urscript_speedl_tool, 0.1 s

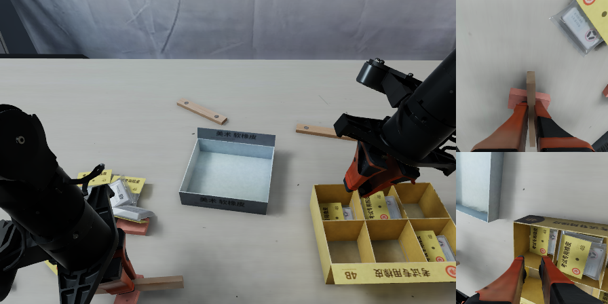R 165 387 333, -43 90 -1, 90 43 1, 18. L -128 430 222, 28 96 0, -6 2 100, 7. Camera 476, -1 71 71, 100 1 0

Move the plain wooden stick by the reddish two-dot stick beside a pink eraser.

speedl(in_tool([0.000, 0.000, 0.000, 0.00, 0.00, 0.00]), a=5) # right
rq_move(209) # right
speedl(in_tool([0.005, -0.007, 0.028, 0.00, 0.00, 0.00]), a=5) # left
rq_move(255) # left
